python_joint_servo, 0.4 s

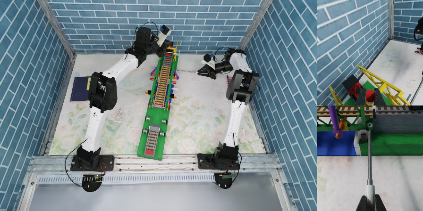R joints -12 145 127 -75 -58 -93, 500 -260 101, 14 84 -52, 98 -18 -1, 12. L joints -27 136 122 -3 25 16, 573 -65 253, 59 -77 -25, -81 -57 -16, 12. Camera -171 13 890, 49 -3 -87, -1 -100 2
right.servo_j([-0.205, 2.523, 2.217, -1.315, -1.015, -1.629])
right.gripper.move(0.012)
left.servo_j([-0.464, 2.377, 2.136, -0.044, 0.436, 0.283])
left.gripper.move(0.012)

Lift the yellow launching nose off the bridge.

right.gripper.move(0.000)
left.servo_j([-0.467, 2.370, 2.147, -0.025, 0.431, 0.284])
left.gripper.move(0.000)
